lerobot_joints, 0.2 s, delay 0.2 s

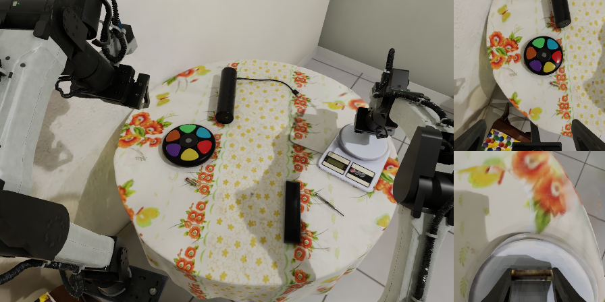R joints 2 138 116 -37 0 0, 589 -248 51, 50 2 -86, 4 -100 0, 42. L joints 12 77 97 -84 5 10, 273 311 304, 45 0 -89, 0 -100 0, 94. Camera -113 -15 712, 60 17 -78, 27 -96 0
{"right_j1.pos": 2.1, "right_j2.pos": 138.2, "right_j3.pos": 116.0, "right_j4.pos": -37.3, "right_j5.pos": -0.2, "right_j6.pos": -0.4, "right_grip.pos": 44, "left_j1.pos": 11.7, "left_j2.pos": 77.0, "left_j3.pos": 97.3, "left_j4.pos": -84.2, "left_j5.pos": 5.4, "left_j6.pos": 10.5, "left_grip.pos": 100}

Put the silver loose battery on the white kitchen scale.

{"right_j1.pos": 2.1, "right_j2.pos": 138.2, "right_j3.pos": 116.0, "right_j4.pos": -37.3, "right_j5.pos": -0.2, "right_j6.pos": -0.4, "right_grip.pos": 60, "left_j1.pos": 8.7, "left_j2.pos": 77.5, "left_j3.pos": 91.9, "left_j4.pos": -81.7, "left_j5.pos": 5.0, "left_j6.pos": -4.9, "left_grip.pos": 84}
